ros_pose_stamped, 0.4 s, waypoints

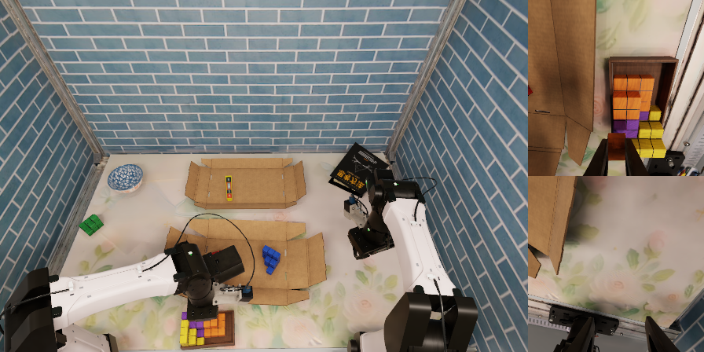R 231 -326 169, -2 0 -100, 34 -94 -1, 44. L 122 72 97, 1 0 -100, -100 -9 0, 16. Camera -119 -62 895, 64 -1 -77, -1 -100 0
right_pose: {position: {x: 0.2305, y: -0.3255, z: 0.1690}, orientation: {x: -0.985, y: -0.175, z: 0.007, w: 0.004}}
right_gripper: {position: 0.0442}
left_pose: {position: {x: 0.1216, y: 0.0720, z: 0.0972}, orientation: {x: -0.737, y: 0.676, z: -0.003, w: 0.001}}
left_gripper: {position: 0.0161}

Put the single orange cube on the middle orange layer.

right_pose: {position: {x: 0.2306, y: -0.3256, z: 0.1691}, orientation: {x: -0.985, y: -0.175, z: 0.007, w: 0.003}}
right_gripper: {position: 0.0429}
left_pose: {position: {x: 0.1162, y: 0.0685, z: 0.0818}, orientation: {x: -0.740, y: 0.673, z: -0.001, w: -0.003}}
left_gripper: {position: 0.0104}
